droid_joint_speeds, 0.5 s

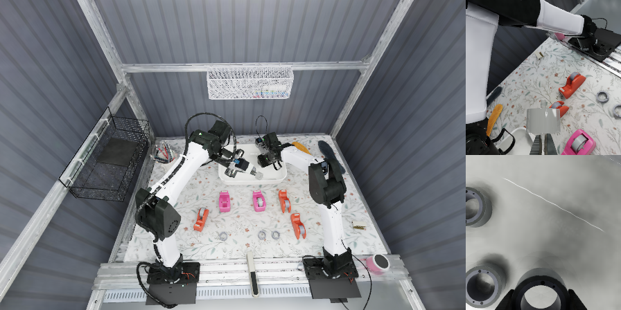R joints 22 129 100 -31 -2 -5, 508 -98 56, 44 22 -87, 45 -89 1, 42. L joints -29 103 109 -74 61 100, 261 -8 316, -29 -85 -44, -71 50 -49, 4. Camera -121 66 886, 63 0 -77, -2 -100 -1

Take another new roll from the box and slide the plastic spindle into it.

[-0.02, -0.55, -0.78, 0.67, -0.19, -0.22, 0.60, -0.01, -0.02, -0.05, 0.07, 0.00, -0.05, 1.00]
